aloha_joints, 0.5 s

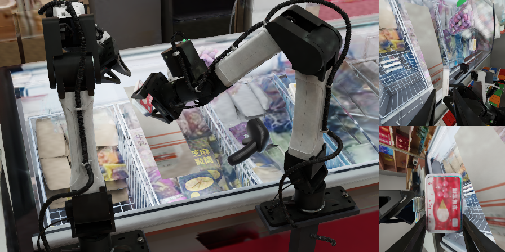R joints 38 91 45 12 0 71, 347 41 539, 65 51 -56, -21 -59 -78, 60. L joints -6 110 95 -59 39 -1, 405 81 591, 14 -65 -74, -22 -75 62, 30. Camera -874 312 1351, 78 -25 -58, -30 -95 0
[-0.107, 1.921, 1.657, -1.032, 0.686, -0.026, 0.32, 0.665, 1.596, 0.788, 0.216, -0.003, 1.231, 0.64]

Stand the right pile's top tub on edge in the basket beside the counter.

[-0.148, 1.911, 1.554, -0.918, 0.682, -0.050, 0.47, 0.665, 1.596, 0.788, 0.216, -0.003, 1.231, 0.61]
